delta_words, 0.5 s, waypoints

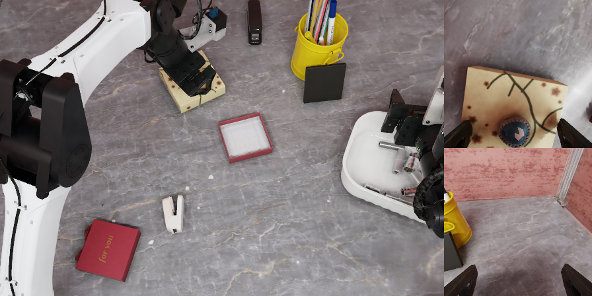R 337 609 395, 14 28 95, 99 -2 -14, 94. L -77 664 494, 24 95 19, 64 -1 -77, 93. Camera 710, -2 90 45, 100 2 0

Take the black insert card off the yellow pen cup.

R left 93 up 37 away 34 tipnear 9 ccw 10 tipleft 1 L left 18 up 88 near 63 tipaway 8 cw 7 tipright 11 open 1
